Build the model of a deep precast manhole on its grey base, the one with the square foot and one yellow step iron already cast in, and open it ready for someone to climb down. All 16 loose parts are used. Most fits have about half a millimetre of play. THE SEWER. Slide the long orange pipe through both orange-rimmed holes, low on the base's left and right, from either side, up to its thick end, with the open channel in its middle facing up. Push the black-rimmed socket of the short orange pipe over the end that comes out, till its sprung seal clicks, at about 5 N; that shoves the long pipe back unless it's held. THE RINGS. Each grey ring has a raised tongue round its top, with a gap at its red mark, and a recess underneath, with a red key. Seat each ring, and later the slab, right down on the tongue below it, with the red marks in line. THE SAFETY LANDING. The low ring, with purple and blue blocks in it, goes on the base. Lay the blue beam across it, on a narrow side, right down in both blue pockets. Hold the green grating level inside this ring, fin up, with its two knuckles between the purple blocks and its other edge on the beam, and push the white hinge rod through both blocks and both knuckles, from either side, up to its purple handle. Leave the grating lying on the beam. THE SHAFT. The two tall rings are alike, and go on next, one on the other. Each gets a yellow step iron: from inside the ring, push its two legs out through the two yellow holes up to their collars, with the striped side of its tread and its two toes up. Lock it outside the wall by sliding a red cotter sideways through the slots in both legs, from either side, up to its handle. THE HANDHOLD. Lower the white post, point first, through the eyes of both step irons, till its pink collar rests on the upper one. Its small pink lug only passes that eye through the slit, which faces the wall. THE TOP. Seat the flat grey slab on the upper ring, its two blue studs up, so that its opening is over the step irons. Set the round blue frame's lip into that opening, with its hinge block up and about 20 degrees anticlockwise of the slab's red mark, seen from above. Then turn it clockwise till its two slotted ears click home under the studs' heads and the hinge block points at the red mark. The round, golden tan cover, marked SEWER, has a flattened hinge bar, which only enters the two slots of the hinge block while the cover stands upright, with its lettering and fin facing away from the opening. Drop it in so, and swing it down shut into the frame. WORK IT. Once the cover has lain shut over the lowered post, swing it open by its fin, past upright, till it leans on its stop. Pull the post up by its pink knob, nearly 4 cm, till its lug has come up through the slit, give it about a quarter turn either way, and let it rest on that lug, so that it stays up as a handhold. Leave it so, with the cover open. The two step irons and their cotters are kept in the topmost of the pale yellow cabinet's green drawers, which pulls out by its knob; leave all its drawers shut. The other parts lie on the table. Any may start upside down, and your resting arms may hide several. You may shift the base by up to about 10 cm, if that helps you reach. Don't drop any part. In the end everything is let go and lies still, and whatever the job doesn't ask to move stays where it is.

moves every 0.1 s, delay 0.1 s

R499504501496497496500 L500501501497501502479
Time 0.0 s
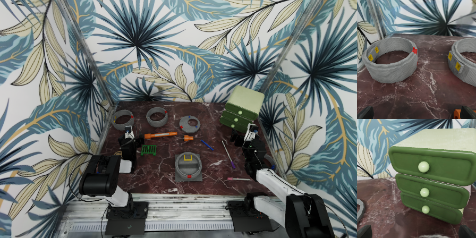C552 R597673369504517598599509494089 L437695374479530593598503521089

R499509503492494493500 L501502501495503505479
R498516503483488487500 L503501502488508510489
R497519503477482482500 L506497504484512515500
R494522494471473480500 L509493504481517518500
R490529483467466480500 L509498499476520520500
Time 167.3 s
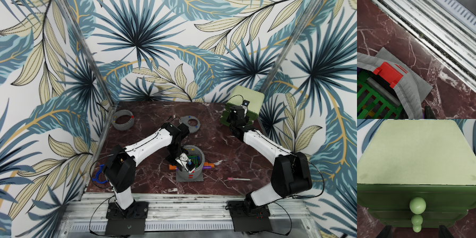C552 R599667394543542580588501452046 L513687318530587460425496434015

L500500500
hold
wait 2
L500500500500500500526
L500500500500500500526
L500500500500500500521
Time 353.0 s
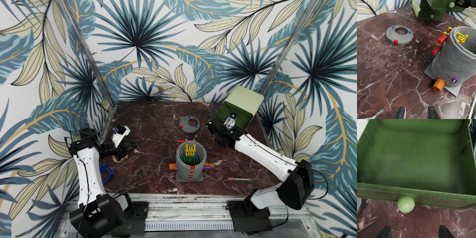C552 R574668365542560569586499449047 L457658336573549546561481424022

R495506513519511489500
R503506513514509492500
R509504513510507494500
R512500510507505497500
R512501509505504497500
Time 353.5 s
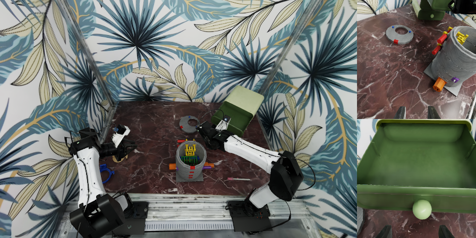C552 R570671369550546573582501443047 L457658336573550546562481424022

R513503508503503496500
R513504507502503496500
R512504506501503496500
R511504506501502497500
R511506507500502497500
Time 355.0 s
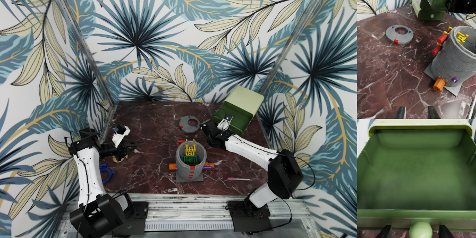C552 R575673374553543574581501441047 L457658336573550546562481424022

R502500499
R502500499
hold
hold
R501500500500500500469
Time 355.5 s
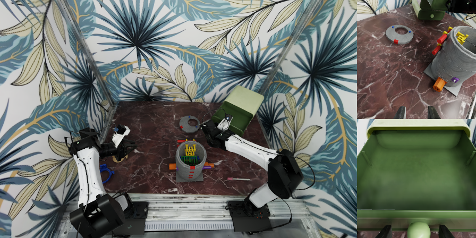C552 R575673374554542573580501441047 L457658336573550546562481424022

R500500500500500500469
R500500500500500500483
R499500500500499500494
R499500500500499500494
R499500501500499500494
R499500500500499500504
hold
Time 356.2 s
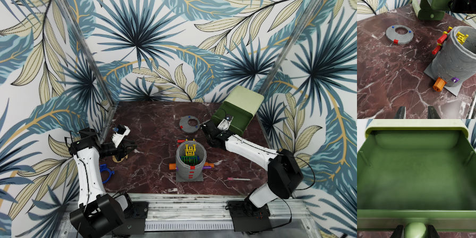C552 R576673374554541573580501440023 L457658336573550546562481424022

hold
hold
hold
R500500499
R501500498
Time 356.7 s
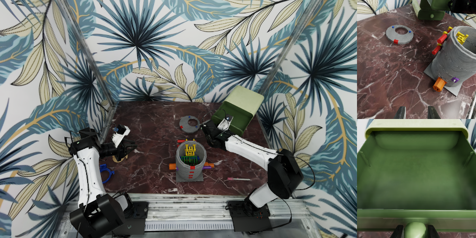C552 R576673374554541573580501440023 L457658336573550546562481424022

R502500497499498501500
R503500497
R506500494499496501500
R509500493499496501500
R511500492499495501500
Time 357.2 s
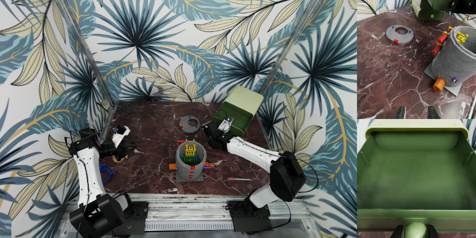C552 R577673373552541575582501443023 L457658336573550546562481424022

R512500492499495501500
R509500495499497500500
R509500496499497500500
R509500497
R509500495499498501500
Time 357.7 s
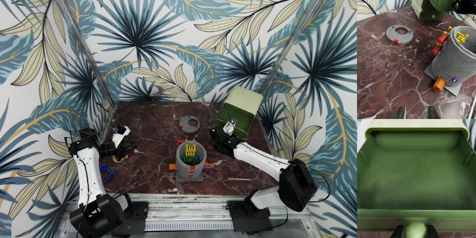C552 R580673370547541578585501448023 L457658336573550546562481424022

R510500495499498500500
R510500494499497500500
R510500494
R508500496
R506500498
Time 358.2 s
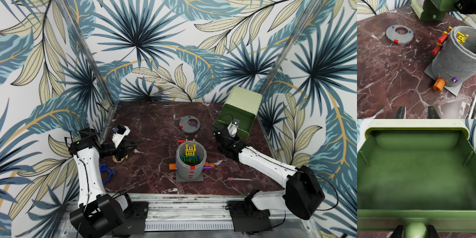C552 R582673368544542580588501452023 L457658336573550546562481424022

R505500499
R505500499
R505500499
R504500499
R504500499
R503500499
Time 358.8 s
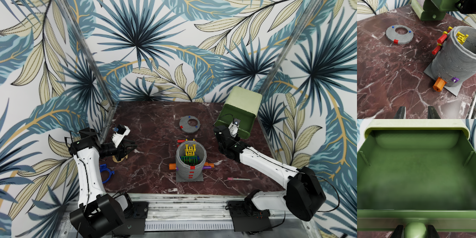C552 R583673368543542580588501452023 L457658336573550546562481424022

R503500499
R503500498
R503500499
R502500499
R502500499
R502500499
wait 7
R503498502
R504498505
R506497508
R506496510
R510496520
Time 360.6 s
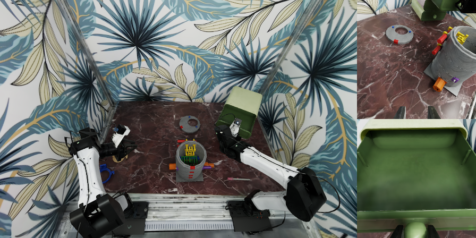C552 R585673368545542579587501450023 L457658336573550546562481424022

R514496531
R517496539501497499500
R516496542501496499500
R515496542501495499500
R514496541501495499500
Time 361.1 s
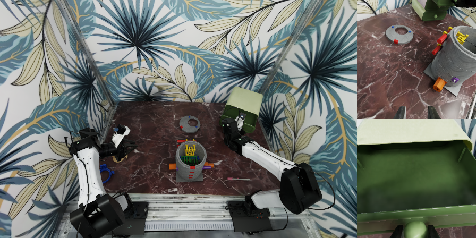C552 R593673378546543578586501448023 L457658336573550546562481424022

R508496532501495499500
R505497528501495499500
R504497526501495499500
R505497527501495499500
R504497525501495499500
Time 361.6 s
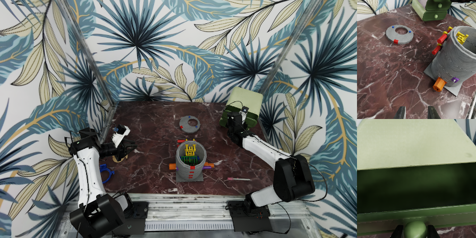C552 R598673388546543578586502448023 L457658336573550546562481424022

R501497519501495498500
R500497517501496498500
R499498517501496498500
R500498518501496499500
R500498518500496499500
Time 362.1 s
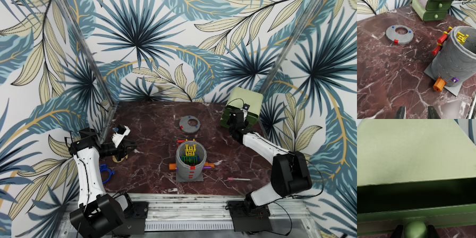C552 R601672392546543578586502449023 L457658336573550546562481424022

R500498517500496499500
R500498517501496498500
R499498514501496498500
R498498512501496498500
R497498511501496498500
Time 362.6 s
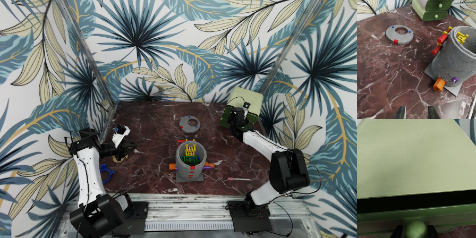C552 R602672395546543578586502449023 L457658336573550546562481424022

R497498511501496498500
R497498511501496498500
R496498509500496499500
R495498506500496499500
R494498504500496499500
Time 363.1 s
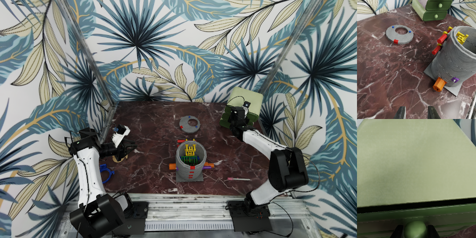C552 R603672396546542578586501449023 L457658336573550546562481424022

R494499503500496499500
R494499503500496500500
R494499502500496500500
R494499502500497500500
R494499501
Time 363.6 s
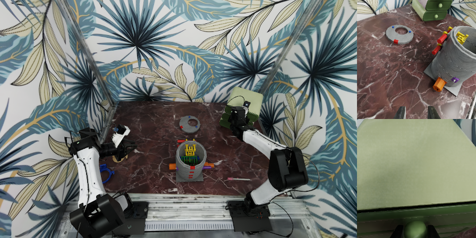C552 R603672397546542578586501449023 L457658336573550546562481424022

R495499501
R497499501
R497499501
R497499501
R498499501
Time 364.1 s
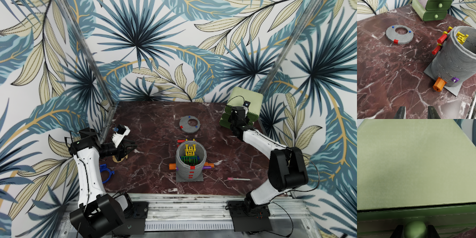C552 R603672397546542578586500450023 L457658336573550546562481424022

R498499500
R498499500
R498499500
R498499500
R498499500
R498499500
R498499500
R500499503
R501498505
R503498508
R504498510
R505498512
R506498512
R508498512
R508498513
R506498510
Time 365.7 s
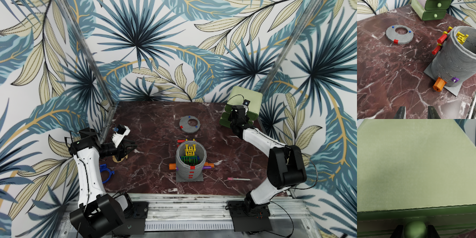C552 R603672400545542579587500451023 L457658336573550546562481424022

R505498508
R505498506
R505498506
R505498506
R504498505
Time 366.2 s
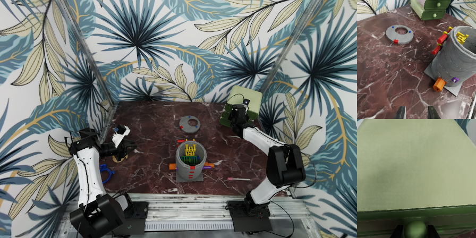C552 R604672401544542579587499451023 L457658336573550546562481424022

R504498502
R503498501
R503498500
R503498500
R502498500
R502498500
R501498500
R501498500
R501498500
R501498500
R501498500
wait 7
R501499500501500500522
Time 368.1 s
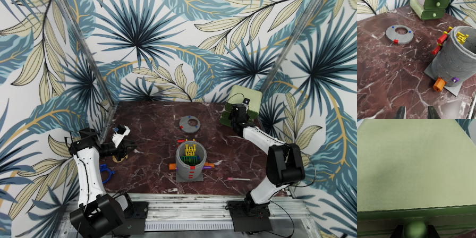C552 R604672402544542579588500452023 L457658336573550546562481424022

R501499500501500500522
R500499500500500499514
R498500500
R498500500
R498500500
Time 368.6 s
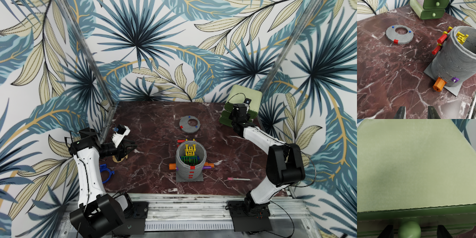C552 R605672402544542579587502451044 L457658336573550546562481424022

hold
hold
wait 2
R498499497
R497497494
R493494487499499500500
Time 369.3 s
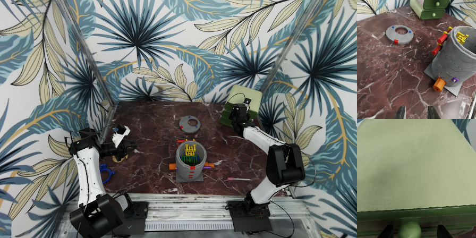C552 R605672402544542579587501451044 L457658336573550546562481424022

R489491480498498499500
R483491471494491498500
R480497463489484496500
R475510455482472492500
R468521450476462490500
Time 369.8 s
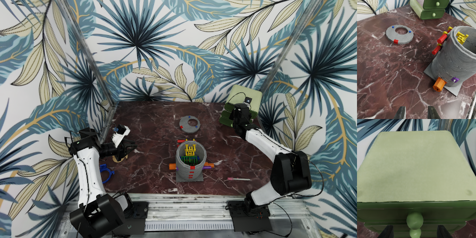C552 R601664397539539583591500458044 L457658336573550546562481424022

R466532445473454486500
R467539441471450483500
R479554436467451479500
R490565433464453475500
R499573429461456474500
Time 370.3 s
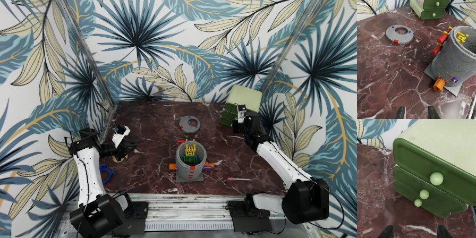C552 R594667380507555583597476508044 L457658336573550546562481424022

R504576425460457474500
R505573418460456477500
R504570410459454480500
R499562403460451487500
R494555398461450492500
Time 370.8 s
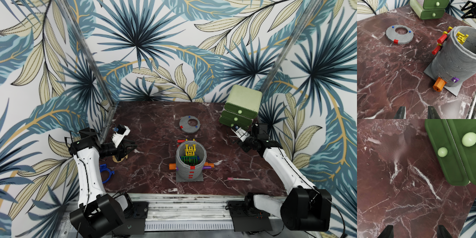C552 R601688358499583556569460561044 L457658336573550546562481424022

R486546396464449500500
R479539394466449506500
R472533402470454512500
R467529410473459515500
R467524428479470515500
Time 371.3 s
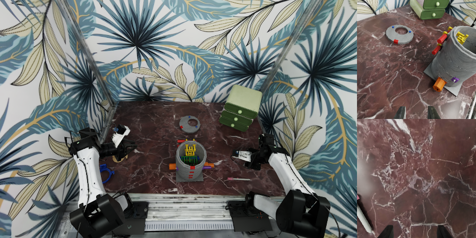C552 R602701332486597522524482595044 L457658336573550546562481424022

R470520442483479514500
R475514457487488512500
R479510464488493511500
R482506468489496510500
R483505470489498509500
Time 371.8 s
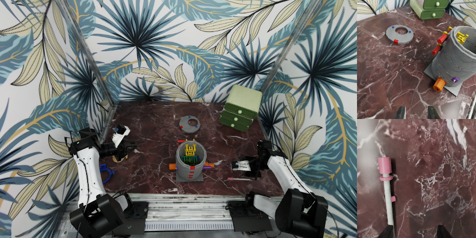C552 R598706322478597510502490599044 L457658336573550546562481424022

R483506470488499509500
R483506469488500508500
R486504472489500507500
R489501478491500505500
R493499484493501504500
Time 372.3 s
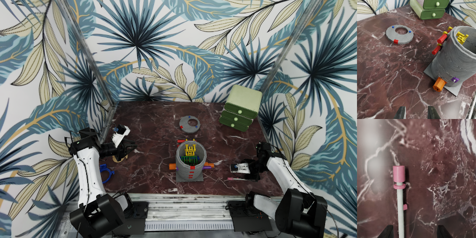C552 R596708318473596505501495600044 L457658336573550546562481424022

R496500489495500502500
R498500492496500501500
R499500496
hold
hold
